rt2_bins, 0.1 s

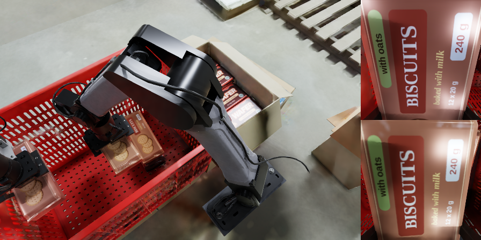R 354 -9 271, 16 -1 -99, -1 -100 1, 77. L 360 219 314, 12 1 -99, 5 -100 -1, 76. Camera -6 2 911, 40 -30 -87, -60 -80 0

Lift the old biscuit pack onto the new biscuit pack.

0 128 135 119 128 128 129 56 128 129 129 128 128 128 56
